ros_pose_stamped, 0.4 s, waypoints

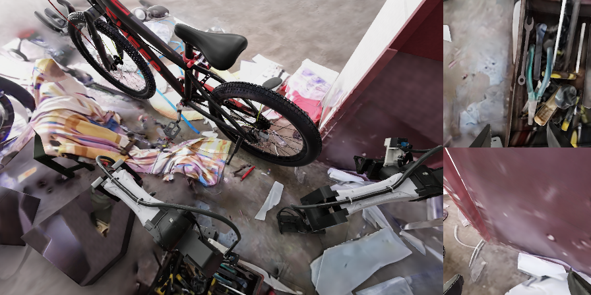R 185 -478 309, 83 -4 -56, -4 -100 1, 92. L -133 73 240, -10 -34 -94, -96 28 1, 49. Camera -156 38 916, 51 3 -86, 6 -100 0
right_pose: {position: {x: 0.1855, y: -0.4779, z: 0.3091}, orientation: {x: 0.882, y: -0.014, z: 0.471, w: 0.013}}
right_gripper: {position: 0.0915}
left_pose: {position: {x: -0.1332, y: 0.0734, z: 0.2398}, orientation: {x: 0.592, y: -0.786, z: 0.105, w: 0.145}}
left_gripper: {position: 0.0491}

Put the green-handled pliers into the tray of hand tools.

finished: true
